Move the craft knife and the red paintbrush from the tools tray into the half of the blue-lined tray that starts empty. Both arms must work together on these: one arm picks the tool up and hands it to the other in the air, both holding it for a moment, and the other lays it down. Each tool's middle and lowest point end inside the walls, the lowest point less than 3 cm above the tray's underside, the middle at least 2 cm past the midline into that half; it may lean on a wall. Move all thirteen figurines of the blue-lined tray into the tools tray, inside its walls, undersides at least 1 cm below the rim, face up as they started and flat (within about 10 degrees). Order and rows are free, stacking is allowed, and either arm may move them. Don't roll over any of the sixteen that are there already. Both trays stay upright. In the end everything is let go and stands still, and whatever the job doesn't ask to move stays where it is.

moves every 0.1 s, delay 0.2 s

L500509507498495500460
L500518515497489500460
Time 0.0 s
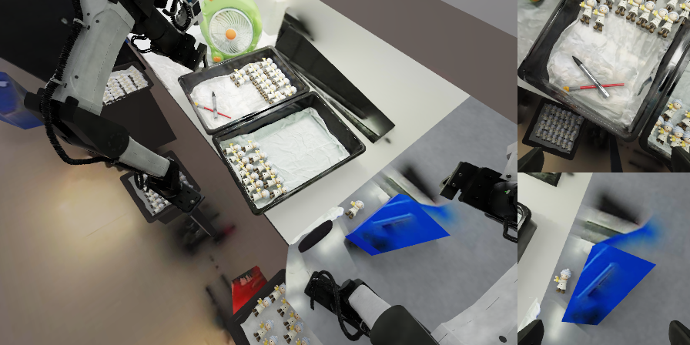C564 R604606284528587541584499445094 L454607383524587542585501448094

L500529523495483501460
L500534530494478501480
L501535533494476501489
L500534534495475501500
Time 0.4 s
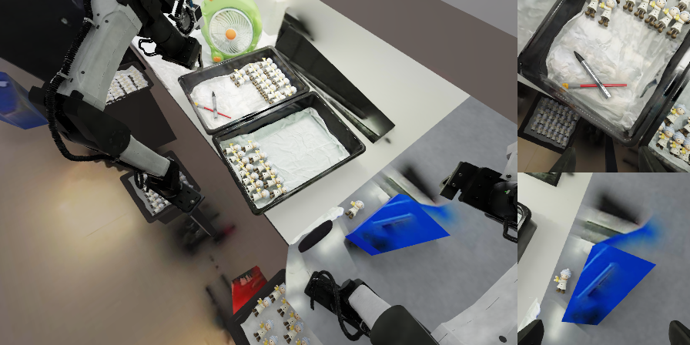C564 R604606284528587541584499445094 L454613387520590539590499456042

L499533533496474501500
L499533533496474501500
L499534531495473501500
L499536530495473501500
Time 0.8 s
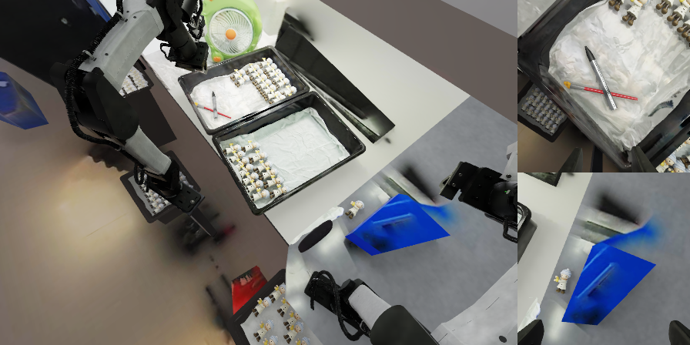C564 R604606284528587541584499445094 L454624397510593536597498477036

L499537527495474502500
L499536525496474502500
L499537520498481502500
L499539517500488501500
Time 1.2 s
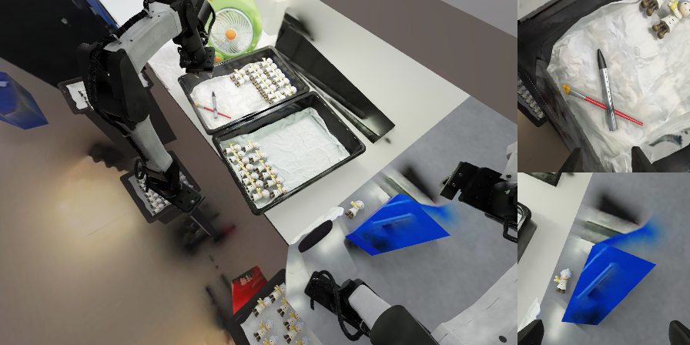C564 R604606284528587541584499445094 L454637405501596529600499501036

L499539510501494501500
L499537507501496501500
L499531506501497501500
L498520506502497502500
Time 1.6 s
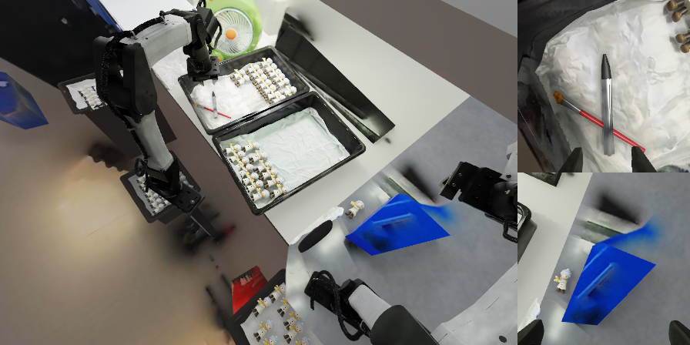C564 R604606284528587541584499445094 L454649409498596527599499512036

L498517506502498502500
L497517506
L497518504
L497517503
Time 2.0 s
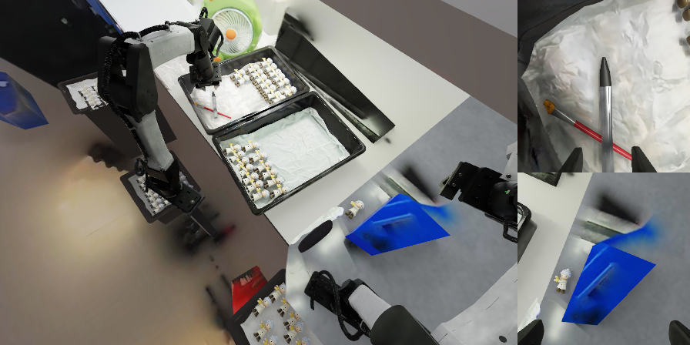C564 R604606284528587541584499445094 L454655410498596529599498513036

L496516502499498502500
L496515502499498502500
L496515501498498502500
L496515501498499502500
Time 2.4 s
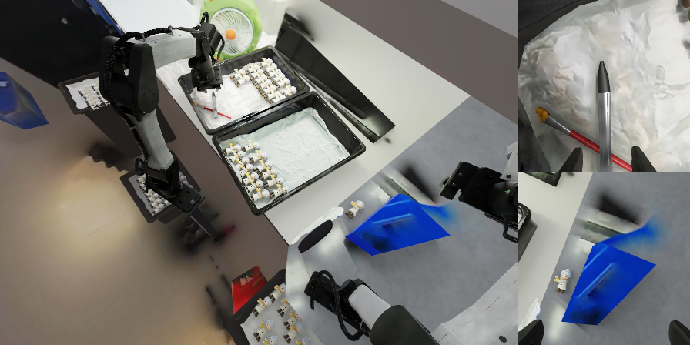C564 R604606284528587541584499445094 L454659411498595530599498513036

L496513500498499503500
L496510499498499502500
L496508498498499502500
L496507498498499503500
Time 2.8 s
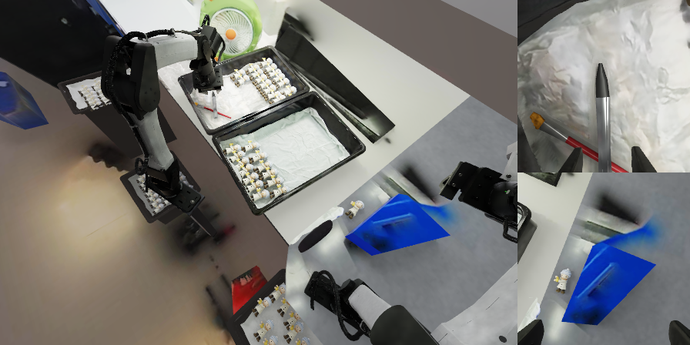C564 R604606284528587541584499445094 L455661412498595530599498513036

L496507497498499503500
L496507497498499503500
L496506497498499502500
L496504498
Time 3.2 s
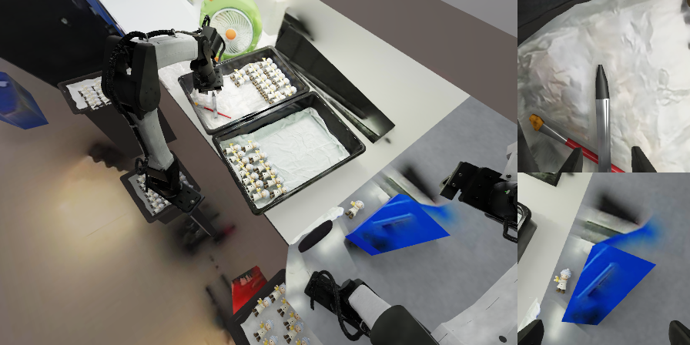C564 R604606284528587541584499445094 L455661412498595530599498513036

L498502499
L499501499
hold
hold
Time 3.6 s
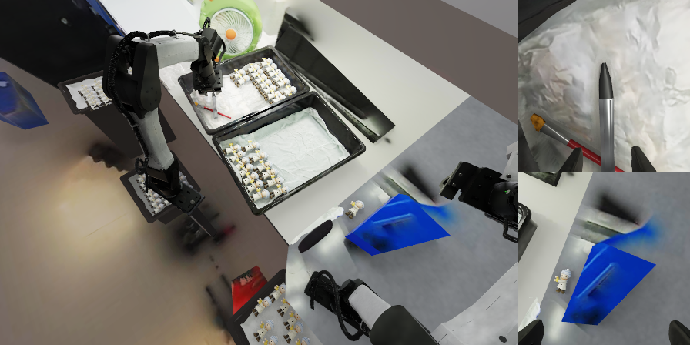C564 R604606284528587541584499445094 L454663411496596529599500513036

hold
L499507500
L499513501499498500500
L499519504
L500521508
L500513509
L500510510503499499500
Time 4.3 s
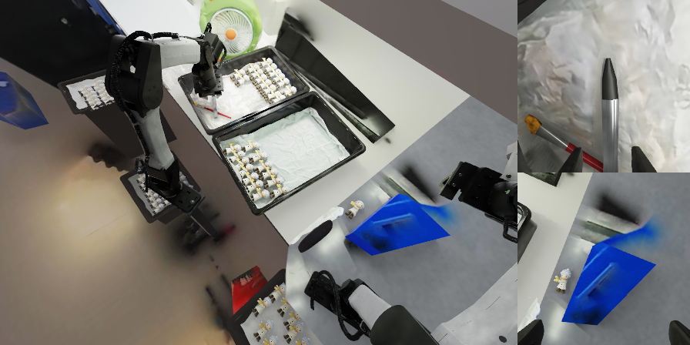C564 R604606284528587541584499445094 L453667411495596526599501514036

L500508511504500499500
L499510510503500499500
L499508508
L499507508
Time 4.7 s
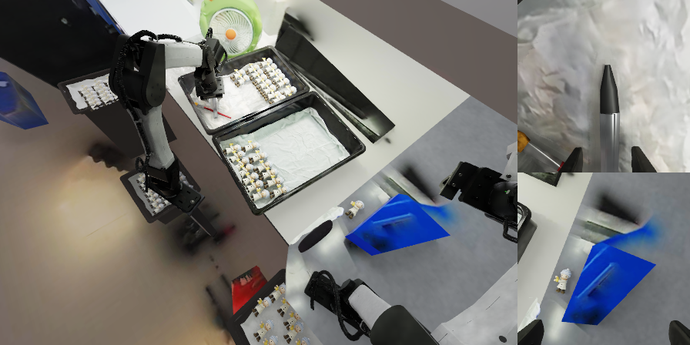C564 R604606284528587541584499445094 L453672412495596526599501515036

L500506508
L500507507
L500508506
L500509506
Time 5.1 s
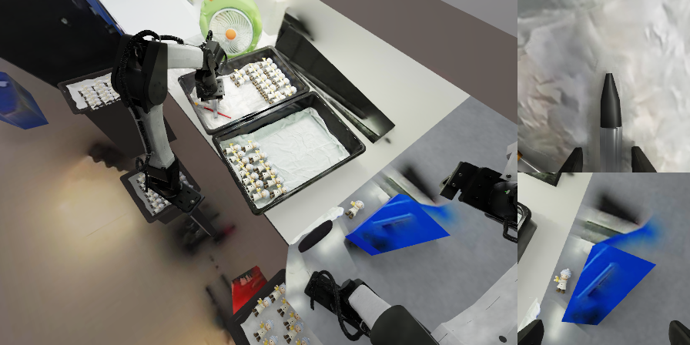C564 R604606284528587541584499445094 L453674413495596527599501516036

L500509506
L500508506
L500508506
L500508506
L500508506
L500508506
L500508506
L500508506
L500508506
L500508506
L500508506
L500508506
L500508506
L500508506502500500469
L500508506502500500469
L498509502500500500485
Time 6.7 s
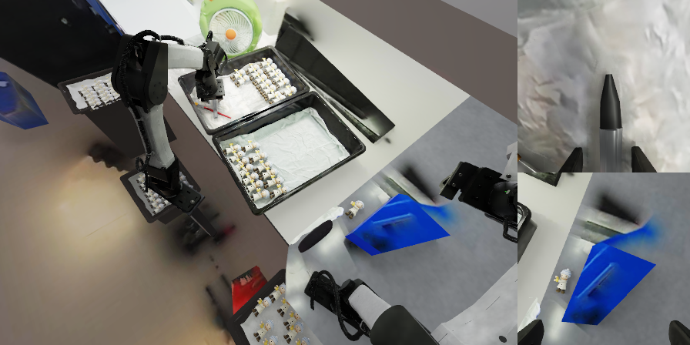C564 R604606284528587541584499445094 L453674414495596528599501516028

L498509500499501500491
L498508500499501500491
L498508500499501500491
R492502507500499503460 L498497500
R483505514500499505460 L498485500
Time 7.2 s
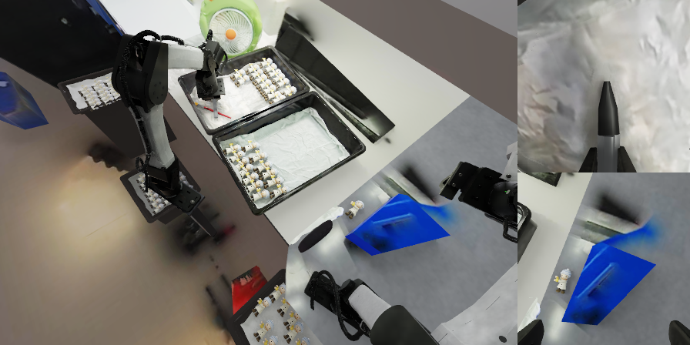C564 R604606284528587541584499445094 L454674415495596529599500516015

R474507521500498509461 L500470499499502499490
R470510524499499511481 L502456498498503498490
R478509516499501510490 L504455499499503497490
R479508514499502509500 L511448496500507493490
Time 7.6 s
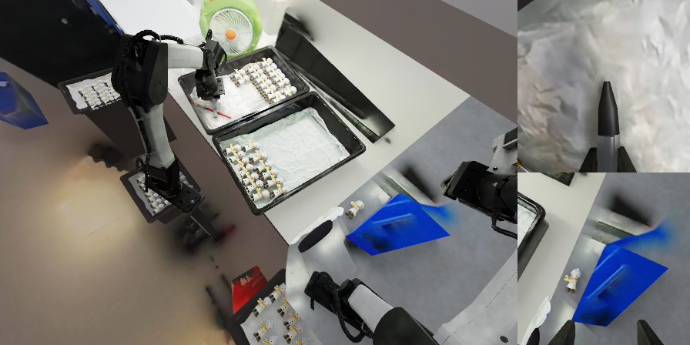C564 R599607289523588542586502449042 L453673415495596528599500516015

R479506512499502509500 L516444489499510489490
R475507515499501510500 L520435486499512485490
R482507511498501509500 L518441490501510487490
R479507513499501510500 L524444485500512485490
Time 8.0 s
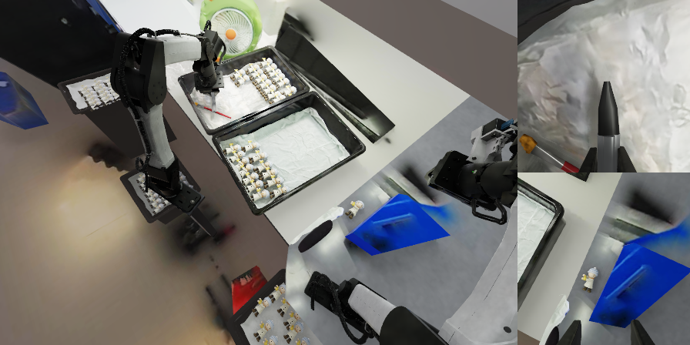C564 R593609295516589542586508450037 L454666415498597526599499513015

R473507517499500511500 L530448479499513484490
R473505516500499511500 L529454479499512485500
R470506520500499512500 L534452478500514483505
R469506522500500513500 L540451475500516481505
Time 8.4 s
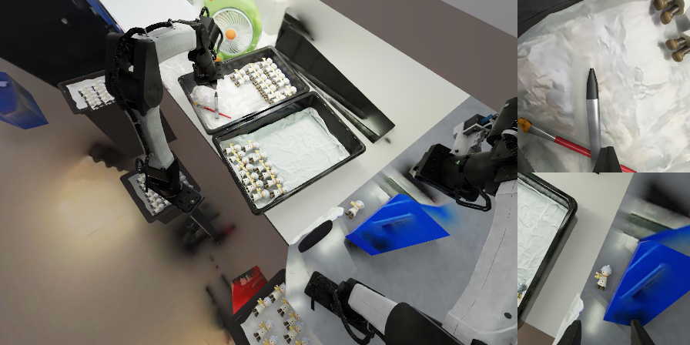C564 R587611299510591541586513451037 L459657413509597524599489506000

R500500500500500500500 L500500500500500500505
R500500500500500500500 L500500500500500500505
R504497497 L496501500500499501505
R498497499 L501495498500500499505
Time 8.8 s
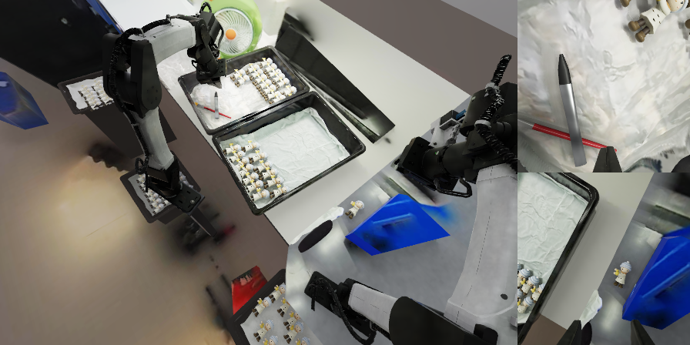C564 R582614303503592539586518452037 L463654410518596521598482500000

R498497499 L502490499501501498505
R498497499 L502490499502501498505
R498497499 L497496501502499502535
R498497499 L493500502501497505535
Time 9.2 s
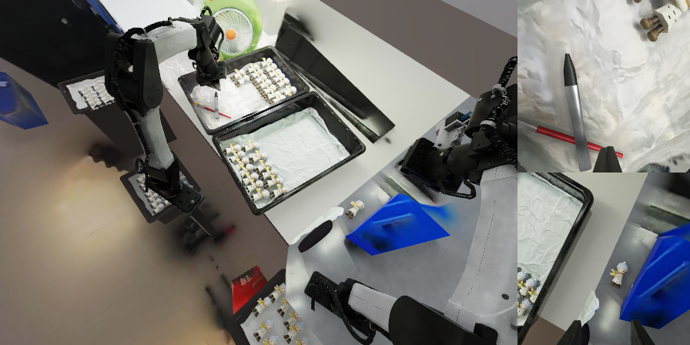C564 R583614303504592539585517451037 L463656410516597519599483501000

R499497499 L489504502501496508519
R499498499 L489506502501496508500
L492504501501497506500
L494502501501498505500
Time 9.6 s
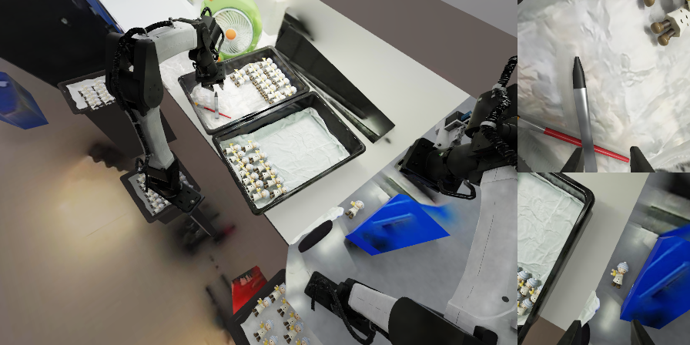C564 R582614303504592540586518451037 L460657411511597520599488503035

L495501501501498505500
L495502501501497505500
L494503501500497505500
L494504501500497505500
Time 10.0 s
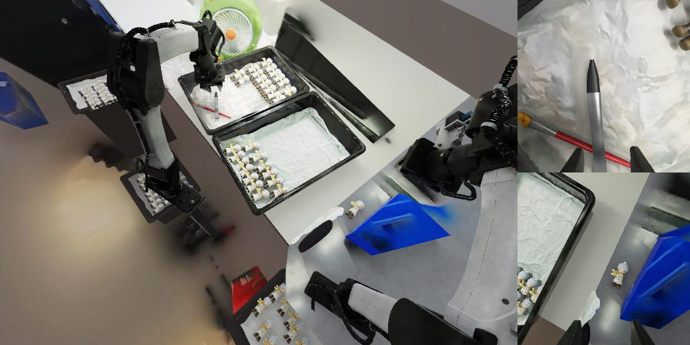C564 R582613303504592540586518451037 L458659412505598521600494505035

L496502500500498504500
L498499500
L499497499
L500496499
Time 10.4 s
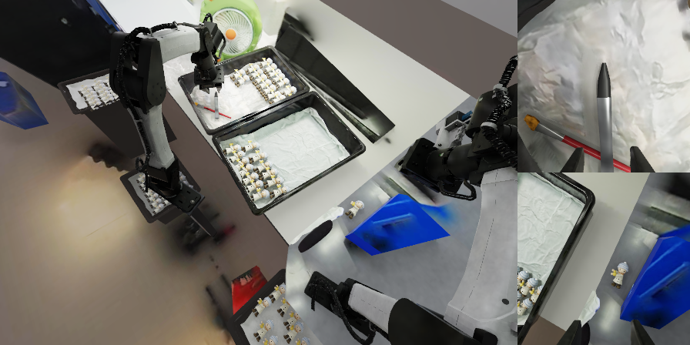C564 R582613303504592540586518451037 L456661412500598520600498507035

L501496499
L501496499
L501496499
L501496499
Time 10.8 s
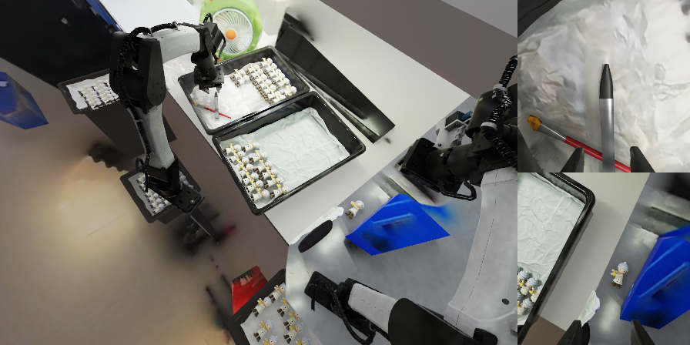C564 R582613303504592540586517452037 L456661413500598521600499508035

L501497499
L501497499
L502497499
L502496500
